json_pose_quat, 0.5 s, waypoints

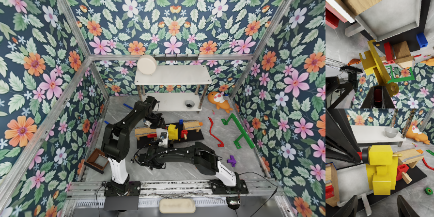R 241 43 141, 87 -35 -36, -32 -94 14, 57. L 322 62 161, -11 -64 -76, 94 -31 13, 13. Camera -125 84 908, 63 -1 -78, -2 -100 0
{"right": {"position": [0.241, 0.043, 0.141], "rotation": [0.148, 0.818, -0.095, 0.548], "gripper": 0.057}, "left": {"position": [0.322, 0.062, 0.161], "rotation": [0.248, 0.774, 0.531, -0.239], "gripper": 0.013}}

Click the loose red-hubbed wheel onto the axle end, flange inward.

{"right": {"position": [0.238, 0.038, 0.131], "rotation": [0.165, 0.822, -0.087, 0.538]}, "left": {"gripper": 0.000}}
